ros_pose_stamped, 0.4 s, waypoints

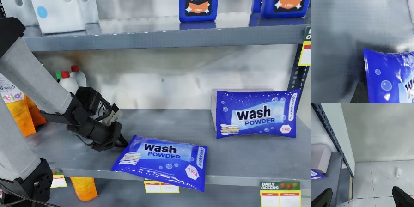R 271 -597 318, 84 -2 -54, -3 -100 -1, 92. L 275 187 27, 42 -55 -72, -20 -83 51, 0. Camera -242 -2 440, 88 14 -45, 13 -99 -6
right_pose: {position: {x: 0.2707, y: -0.5969, z: 0.3179}, orientation: {x: 0.877, y: -0.013, z: 0.480, w: 0.002}}
right_gripper: {position: 0.0922}
left_pose: {position: {x: 0.2748, y: 0.1872, z: 0.0268}, orientation: {x: 0.928, y: -0.037, z: 0.238, w: 0.285}}
left_gripper: {position: 0.0000}

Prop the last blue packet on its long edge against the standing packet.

left_pose: {position: {x: 0.2780, y: 0.1924, z: 0.0310}, orientation: {x: 0.927, y: -0.035, z: 0.235, w: 0.291}}
